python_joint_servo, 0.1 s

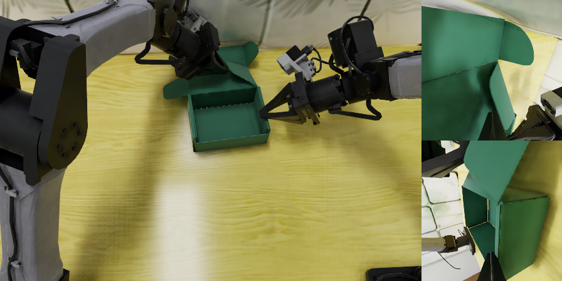R joints 17 108 58 -13 -57 27, 321 -64 70, 0 87 -49, 4 -49 -87, 0. L joints -23 129 100 -37 38 -40, 429 12 69, 4 -69 -73, 11 -72 69, 0. Camera 5 65 635, 42 -3 -91, -5 -100 1
right.servo_j([0.289, 1.893, 1.004, -0.222, -0.987, 0.475])
right.gripper.move(0.000)
left.servo_j([-0.407, 2.247, 1.744, -0.641, 0.669, -0.693])
left.gripper.move(0.000)

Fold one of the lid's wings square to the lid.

right.servo_j([0.288, 1.893, 1.005, -0.235, -0.972, 0.480])
left.servo_j([-0.426, 2.285, 1.835, -0.701, 0.645, -0.707])
